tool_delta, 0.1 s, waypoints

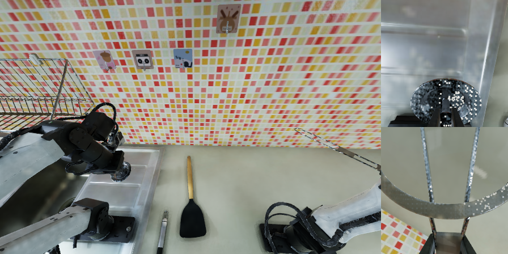R 567 372 195, 8 100 3, -83 8 -56, 26. L -278 438 250, 4 98 19, 100 -5 0, 12. Camera 565, -2 68 73, 100 3 0

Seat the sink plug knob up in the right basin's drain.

R451532491507488485474 L469453499505508498488
